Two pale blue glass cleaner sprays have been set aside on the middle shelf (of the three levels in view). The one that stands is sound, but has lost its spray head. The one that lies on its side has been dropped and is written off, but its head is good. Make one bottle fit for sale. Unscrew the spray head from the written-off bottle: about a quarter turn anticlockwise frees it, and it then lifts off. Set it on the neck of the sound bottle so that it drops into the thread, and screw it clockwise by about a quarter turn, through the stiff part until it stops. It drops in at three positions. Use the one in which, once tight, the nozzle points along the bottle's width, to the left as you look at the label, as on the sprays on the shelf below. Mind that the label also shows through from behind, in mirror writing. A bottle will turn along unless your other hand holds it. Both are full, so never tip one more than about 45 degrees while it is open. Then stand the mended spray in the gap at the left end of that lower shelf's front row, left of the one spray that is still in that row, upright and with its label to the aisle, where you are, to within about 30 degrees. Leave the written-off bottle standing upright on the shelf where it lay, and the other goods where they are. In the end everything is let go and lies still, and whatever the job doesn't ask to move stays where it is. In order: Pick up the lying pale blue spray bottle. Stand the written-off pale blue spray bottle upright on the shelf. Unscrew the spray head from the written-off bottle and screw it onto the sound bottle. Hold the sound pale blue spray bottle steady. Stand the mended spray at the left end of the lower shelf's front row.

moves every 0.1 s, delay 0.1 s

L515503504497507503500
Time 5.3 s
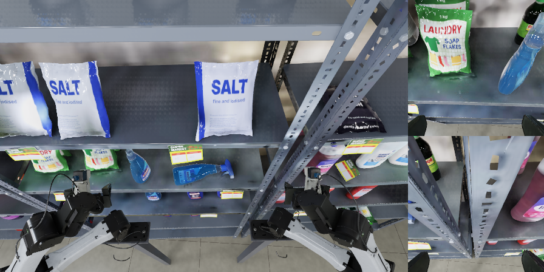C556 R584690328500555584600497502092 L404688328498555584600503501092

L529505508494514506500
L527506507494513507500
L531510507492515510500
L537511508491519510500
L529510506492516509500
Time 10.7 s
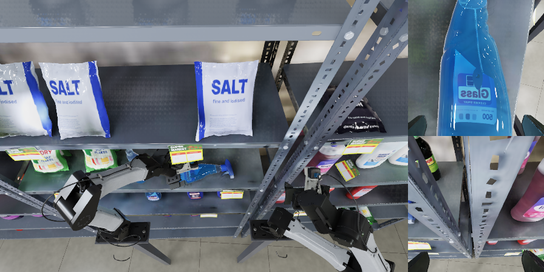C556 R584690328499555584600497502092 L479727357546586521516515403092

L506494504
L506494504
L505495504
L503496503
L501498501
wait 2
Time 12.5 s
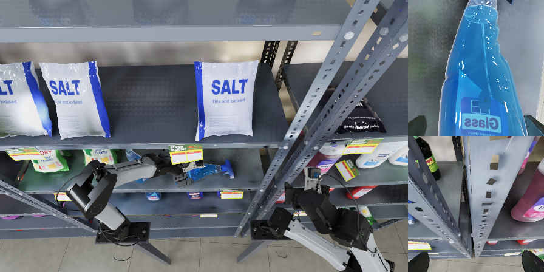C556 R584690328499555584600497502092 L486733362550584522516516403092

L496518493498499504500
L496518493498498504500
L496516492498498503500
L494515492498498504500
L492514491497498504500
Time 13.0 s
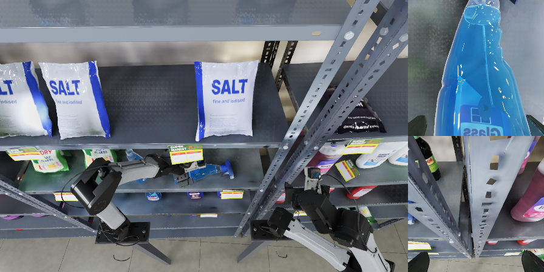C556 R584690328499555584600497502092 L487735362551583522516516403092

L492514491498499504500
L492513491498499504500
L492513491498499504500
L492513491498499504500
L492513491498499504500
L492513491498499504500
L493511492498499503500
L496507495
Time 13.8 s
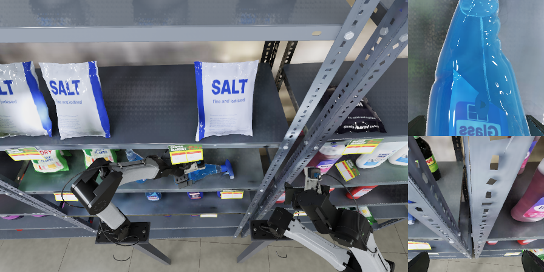C556 R584690328499555584600497502092 L486738361548585522517515403092

L498503497
L500502498
L500502498
L500502498
L499502498
L499502498
L499502498
L500501498
L500501499
L500501499
hold
L499501499499500501460
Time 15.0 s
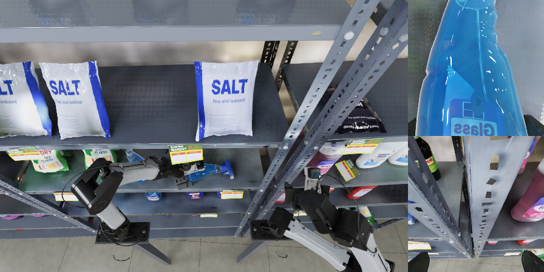C556 R584690328499555584600497502092 L485738360548585521517515403092

L499501499499500501460
L500501498499500500460
L500501498499500500460
L500501498499500500460
L500501498
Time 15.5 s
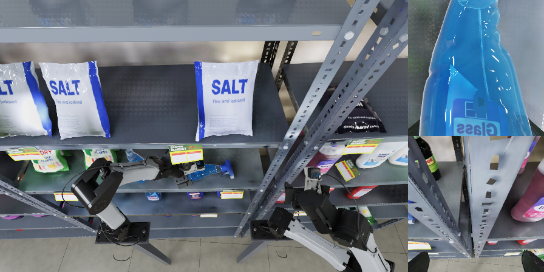C556 R584690328499555584600497502092 L485738361547585522518515403081

L500501498
L500501498
L500501498
L500487495
L499474492
L501461487
L505450487503501497490
L505446493508503488490
L502444498512504480490
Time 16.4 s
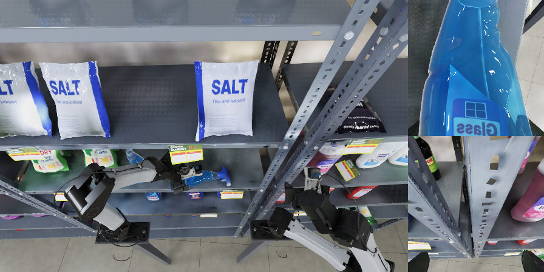C556 R584690328499555584600497502092 L481735351540590514516508402081

L505443497516506473490
L507448490516509472490
R487496501501493503500 L516447488516512473490
R473492503503486507500 L523444488516514473490
R463490502504480509500 L529440489517515473490
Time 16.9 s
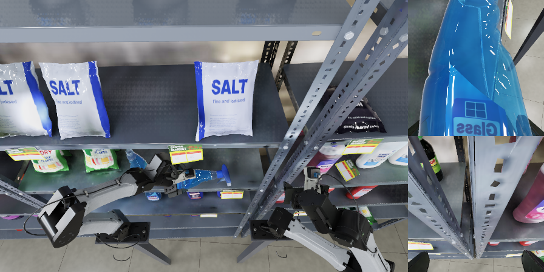C556 R580688329493553585600502507092 L481723346564573525514520403081

R460491498503477508500 L531438486517516473490
R458493496503475507500 L533439480516517474490
R457493494503475506500 L533439477516517474490
R469496494502481504500 L525448482513513480490
R471496493503482503500 L523448481512511481490
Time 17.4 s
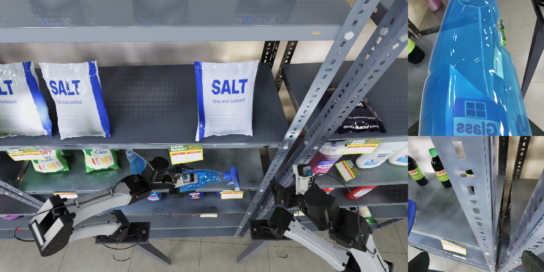C556 R566683329464545582593512534092 L491710340583551522505533406081

R470494494504482504500 L525445481512511480490
R471494494504483504500 L526442481512510479490
R469493493505482504500 L522437480512510478490
R467491493506481505500 L518436477511510477490
R471493493506483504500 L514439479510509478490
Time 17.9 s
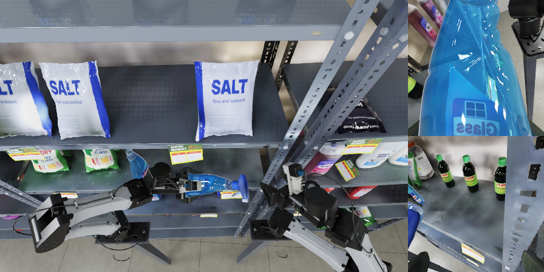C556 R555679329446535576584515553092 L500701332592535515499542409081

R469493493507483503500 L507435478510510477490
R466491494509482504500 L502432476510510476490
R471494494508483503500 L500436479510509477490
R470496492508482502500 L496434476510510476490
R469493494511483503500 L492434474510511475490
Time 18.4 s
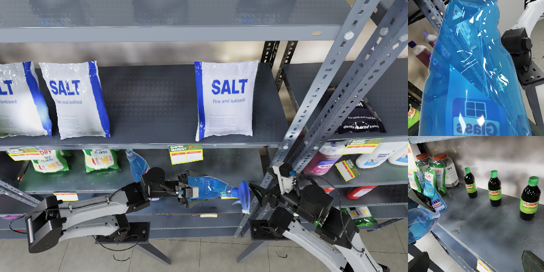C556 R543675329430523568571514569092 L502688324599515507499549413081

R475495495510486502500 L490440476509509478490
R475497493510485501500 L487438474509510477490
R474495493512485502500 L484437472509510475490
R477497493511486502500 L484442475508509477490
R477499491512485501500 L487453482506506483490
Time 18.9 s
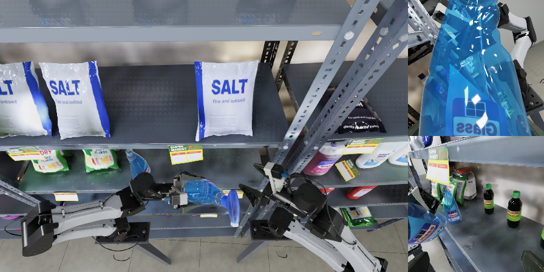C556 R533671329419508558559506581092 L499675315600494496500556417081

R475497489515483502500 L491464490505503488490
R474496485518481503500 L493469495504501490490
R475498483518481502500 L493469497504500490490
R478500481518481502500 L493468497504500490490
R480500480519482502500 L493468497505500490490
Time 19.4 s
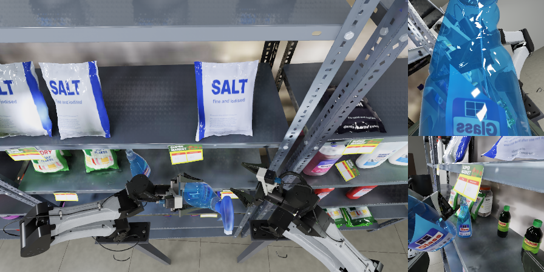C556 R524667326410488541542489590092 L498674314599492493499556417081

R482503479519482501500 L493468497505500490490
R484504478519482501500 L493468497505500490490
R485505478519482500500 L493468497505500490490
R485508478519482499500 L493468497505500490490
R485510477518483499500 L494470498504500491490
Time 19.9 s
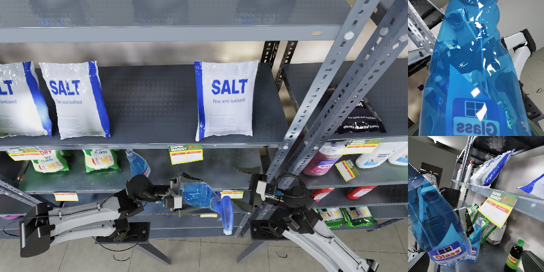C556 R519663318405472516526465590092 L497672313599490493500557418081

R487512477517484499500 L496476499503500493490
R490511484512488498500 L498482500502500495490
R489510487507490497500 L499484501502499496490
R488508490504493497500 L499485502502499496490
R487506492503495498500 L499485502502499496490
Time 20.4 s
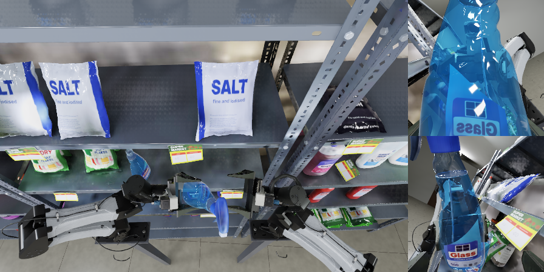C556 R515664312405470497513450585092 L496670312599487492501558419081

R489504495503497499500 L499485502502499496490
R490502499503499500500 L499485502502499496490
R490501500503499500500 L500486501501499496490
R490502500 L500487502501499497490
R493503500 L500488502
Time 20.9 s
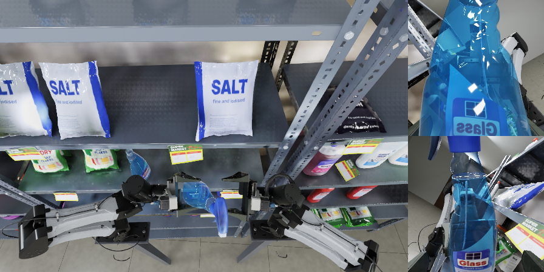C556 R512664310405471491509446584092 L496669312599486492502559419081

R496500501 L500489502
R498500502 L500489502
R498500502 L500489502
R498500501 L500489502
R498500501 L500489502
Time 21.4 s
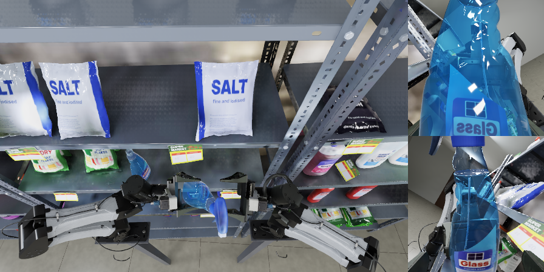C556 R511665310405471491509445583092 L496669312599485492502559419081

R498500501 L500490502
R498500501 L500494501
R498500501 L500498501
R498500501 L500501502
R498500501 L501501502
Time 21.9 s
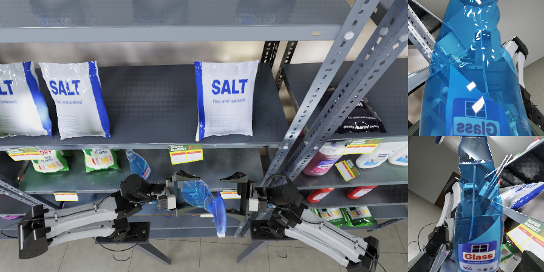C556 R511665310405471491509445583092 L496666312598483492503559420081

L501501502
L501501502
L501501502
L501501502
R491492500504498499500 L501501502
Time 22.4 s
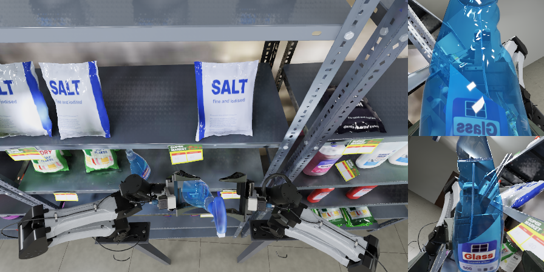C556 R511665310405471492510446584092 L496666312598483492503559420081

R483486501508496498500 L501501502
R476484499507497498500 L500501502
R478484494506497500500 L500501502
R484485493505499502500
R487485498503502503500
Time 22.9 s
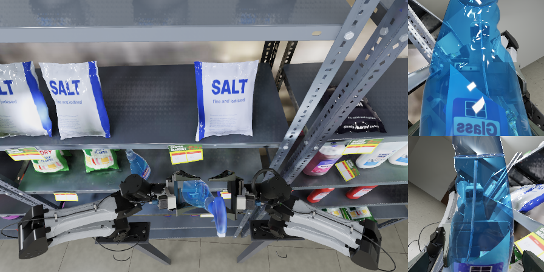C556 R501663309404476486503442581092 L496666312598483492503559420081

R489485500502502503500
R490486501502502503500
R492487501502502502500
R494487500501502502500
R494486500501501503500
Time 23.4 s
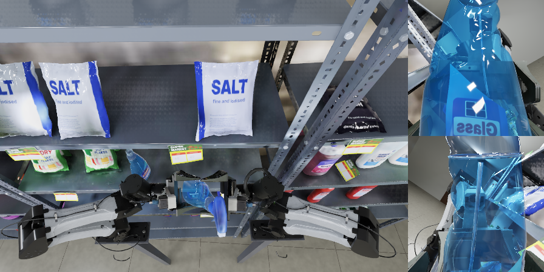C556 R497661309404476487504441581092 L496666312598484492503559419081

R494488500
R494489500
R498488500
R501487500501501503500
R502487499501501503500
